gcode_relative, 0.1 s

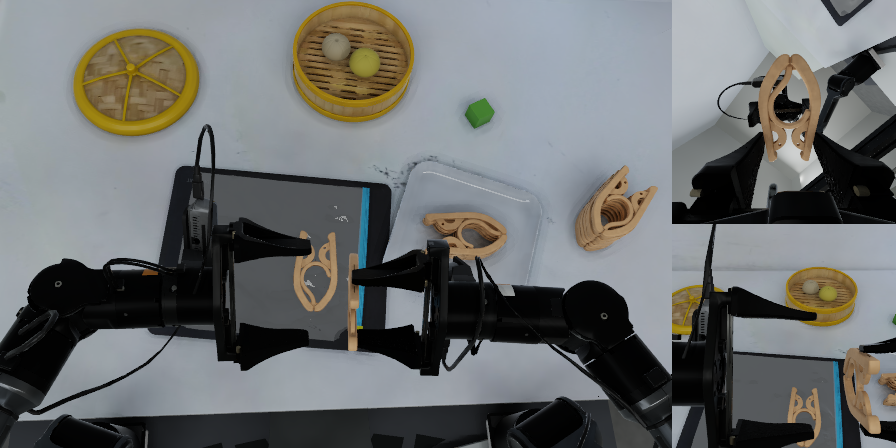R 125 -34 325, 5 100 -6, -74 0 -67, 63. L 141 32 325, 1 -100 -5, -71 3 -71, 99. Camera 3 26 901, 34 -6 -94, -3 -100 5

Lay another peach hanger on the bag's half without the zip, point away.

T1 G91 G1 X-0.3 Y0.9 Z2.1 A0.3 B-0.2 C0.3 S57.1
T2 G91 G1 X0.9 Y-1.2 Z-0.7 A0.0 B0.0 C0.0 S99.8
